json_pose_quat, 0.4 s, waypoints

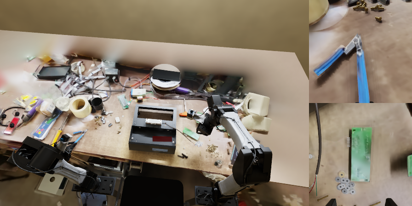R 313 -217 115, 9 23 -97, 90 -43 -1, 50. L 191 476 21, 77 -32 -55, -44 -89 -10, 9. Camera -97 11 971, 54 3 -84, 9 -100 2
{"right": {"position": [0.313, -0.217, 0.115], "rotation": [0.072, -0.839, -0.531, -0.100], "gripper": 0.050}, "left": {"position": [0.191, 0.476, 0.021], "rotation": [0.066, 0.852, -0.222, 0.469], "gripper": 0.009}}

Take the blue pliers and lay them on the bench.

{"right": {"position": [0.315, -0.218, 0.115], "rotation": [0.071, -0.839, -0.530, -0.099]}, "left": {"position": [0.186, 0.458, 0.022], "rotation": [0.108, 0.852, -0.191, 0.476], "gripper": 0.000}}
